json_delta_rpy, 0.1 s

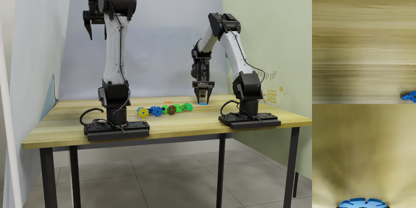R 323 -202 14, -39 15 -91, -38 -92 1, 38. L 277 265 302, 44 -2 -90, -2 -100 2, 50. Camera -812 306 262, 95 -24 -21, -24 -97 0

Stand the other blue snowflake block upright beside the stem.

{"right": {"position": {"x": 6.7, "y": 0.9, "z": 8.5}, "rotation": {"roll": -1.3, "pitch": -3.9, "yaw": 0.3}, "grip": 0.35}, "left": {"grip": 0.54}}
